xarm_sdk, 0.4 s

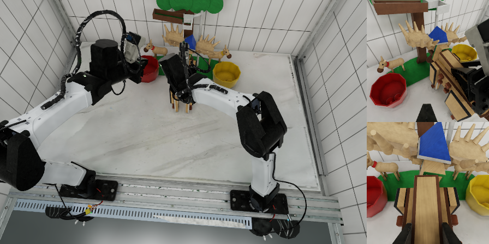R 449 -4 189, 87 -3 -49, -3 -100 1, 31. L 394 127 270, 77 -47 -42, -51 -86 1, 0. Camera -147 -41 847, 48 3 -88, 7 -100 1
right.set_servo_cartesian([448.5, -4.3, 188.5, 179.2, -60.8, -0.7])
right.set_gripper_position(288)
left.set_servo_cartesian([393.9, 127.2, 269.5, 178.2, -65.0, -29.3])
left.set_gripper_position(0)

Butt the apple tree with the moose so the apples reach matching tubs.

right.set_servo_cartesian([456.3, -7.0, 198.1, 182.6, -62.8, -5.2])
right.set_gripper_position(0)
left.set_servo_cartesian([393.9, 127.2, 269.7, 178.2, -65.0, -29.3])
